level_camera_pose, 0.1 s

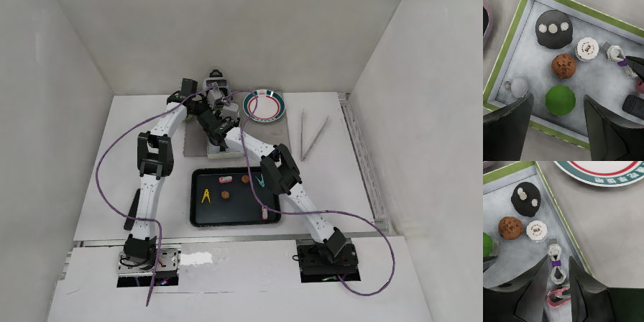R -26 905 674, 33 51 80, 93 -6 -35, 22. L -108 911 732, 69 65 33, 44 -2 -90, 55. Camera 969, 1 87 50, 100 -1 0
R493726419533551580593494465022 L473728433569565533544498410055

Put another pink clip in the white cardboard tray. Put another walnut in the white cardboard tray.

R493709413528550582595499469021 L473722432569565532545497410056
